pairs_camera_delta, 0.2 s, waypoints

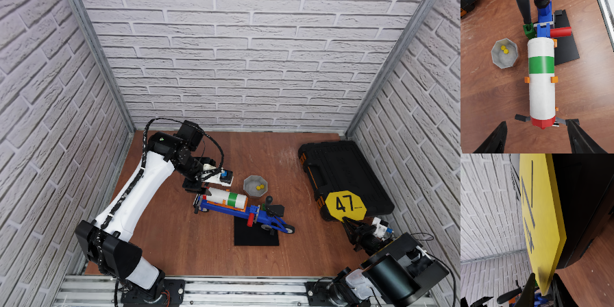R 430 254 846, -40 -49 77, 7 83 56, 18. L -62 98 733, 44 49 75, -27 87 -41, 61. Camera 891, 2 -63 -78

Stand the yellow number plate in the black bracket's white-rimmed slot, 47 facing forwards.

R: position x=+7 y=-18 z=-11 rotation rx=+0.8 ry=+1.1 rz=-0.3 grip=-18 | L: position x=+0 y=+0 z=+0 grip=+1
